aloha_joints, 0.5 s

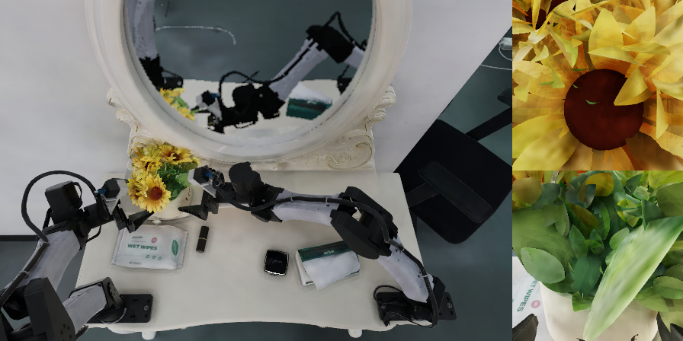R joints 60 140 99 30 -24 -5, 278 214 144, 10 98 -16, 100 -10 1, 91. L joints 19 65 24 -6 72 49, 260 319 160, 51 -83 -23, -86 -51 -5, 91. Camera -91 37 928, 49 -2 -87, -1 -100 1
[0.329, 1.139, 0.416, -0.113, 1.254, 0.859, 0.99, 1.041, 2.437, 1.722, 0.525, -0.419, -0.088, 0.99]

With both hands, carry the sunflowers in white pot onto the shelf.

[0.284, 1.103, 0.354, -0.077, 1.240, 0.787, 1.00, 1.073, 2.408, 1.697, 0.519, -0.414, -0.088, 1.00]
